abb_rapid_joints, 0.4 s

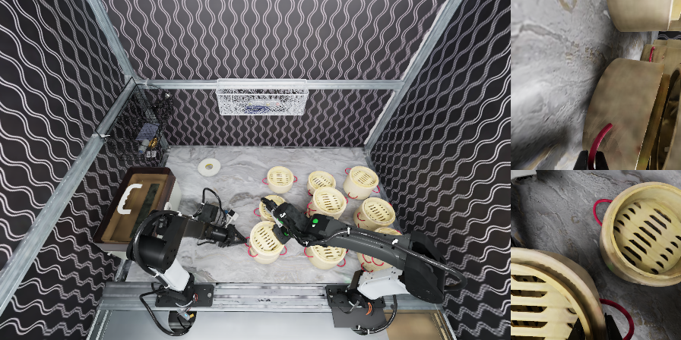R joints 56 81 53 -29 9 13, 218 -30 110, 41 35 -84, 65 -76 0, 16. L joints -8 94 26 -2 60 -22, 194 104 28, -6 -88 -47, -1 -47 88, 7. Camera -115 57 895, 62 0 -79, 0 -100 0
T_ROB_R: MoveAbsJ [56.5,81.0,52.5,-29.2,9.0,12.9], vmax, fine, tool0;
T_ROB_R: g_MoveTo 15.8;
T_ROB_L: MoveAbsJ [-8.4,94.3,26.0,-2.3,60.4,-21.8], vmax, fine, tool0;
T_ROB_L: g_MoveTo 6.9;

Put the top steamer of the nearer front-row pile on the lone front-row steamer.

T_ROB_R: MoveAbsJ [57.2,83.3,53.8,-30.4,9.0,14.1], vmax, fine, tool0;
T_ROB_R: g_MoveTo 0.0;
T_ROB_L: g_MoveTo 4.9;
